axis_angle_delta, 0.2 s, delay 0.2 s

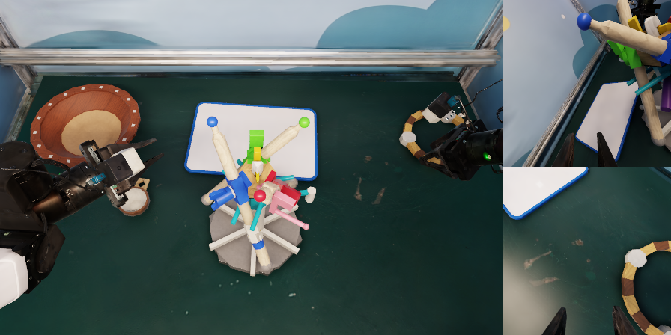R 423 -358 108, 46 40 -79, 70 -71 4, 41. L 344 161 230, 61 -79 -8, -65 -44 -62, 24. Camera 4 10 703, 54 -1 -84, -1 -100 1

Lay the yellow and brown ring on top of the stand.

right position: 2.3 -4.3 -3.1; rotation: -0.38 0.87 -0.32 7.0; gripper: 4.1
left position: 1.5 1.7 2.9; rotation: -0.60 0.78 0.18 13.8
